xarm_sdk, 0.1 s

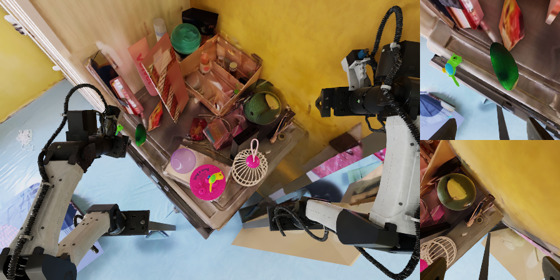R 272 -346 314, 49 3 -87, 4 -100 -1, 94. L 254 290 133, 48 -12 -87, -29 -96 -3, 67. Camera -35 -1 849, 36 -1 -93, -3 -100 0
right.set_servo_cartesian([272.3, -346.0, 313.7, -179.5, -29.2, 2.0])
right.set_gripper_position(850)
left.set_servo_cartesian([254.0, 289.6, 133.0, -178.3, -29.3, -17.5])
left.set_gripper_position(604)

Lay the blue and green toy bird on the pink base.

right.set_servo_cartesian([272.3, -345.9, 313.8, -179.5, -29.2, 2.0])
left.set_servo_cartesian([276.3, 314.4, 122.2, -180.0, -32.3, -18.5])
left.set_gripper_position(609)
